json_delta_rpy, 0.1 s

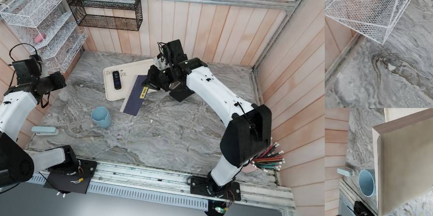R 315 27 246, 14 77 -62, 14 -64 -76, 6. L 322 445 196, 72 33 -61, 45 -89 5, 65. Camera -109 -102 760, 53 7 -85, 14 -99 0

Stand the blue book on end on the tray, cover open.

{"right": {"position": {"x": 1.5, "y": 1.3, "z": 0.1}, "rotation": {"roll": -0.8, "pitch": -0.8, "yaw": -0.8}, "grip": 0.00}}
